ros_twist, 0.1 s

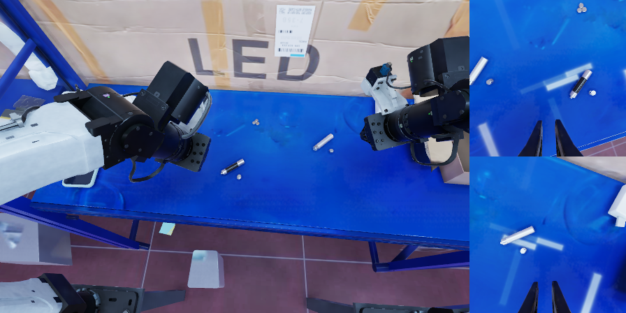R 360 -249 102, 39 12 -91, 30 -95 0, 16. L 302 117 108, 38 -13 -92, -33 -94 0, 15. Camera 60 4 556, 46 6 -89, 6 -100 -4

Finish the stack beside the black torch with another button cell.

finished: true
